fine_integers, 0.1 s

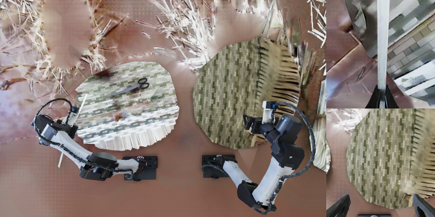R 275 -278 306, 46 0 -89, -1 -100 -1, 93. L 207 586 68, 0 1 -100, -39 -92 -1, 9. Camera 314 222 1143, 0 -10 -99, 1 -99 10
27544,-27788,30639,-30466,200,-7493,9320,20744,58601,6802,-30710,6163,29,918

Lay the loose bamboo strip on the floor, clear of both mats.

27543,-27785,30645,-30464,200,-7496,9320,18751,62028,6451,-31039,4071,32,0
